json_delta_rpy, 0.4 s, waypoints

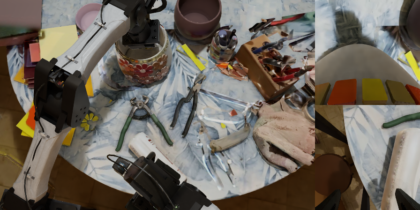R 116 -15 81, 15 36 -92, 92 -39 0, 84. L 516 67 64, 20 -16 -97, 17 -97 20, 20. Camera 60 -55 870, 32 7 -94, 20 -98 0

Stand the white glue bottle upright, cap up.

{"right": {"position": {"x": 50.3, "y": -17.9, "z": 11.5}, "rotation": {"roll": 0.5, "pitch": -0.3, "yaw": -10.5}, "grip": 0.92}, "left": {"position": {"x": 0.0, "y": 0.0, "z": 0.1}, "grip": 0.16}}
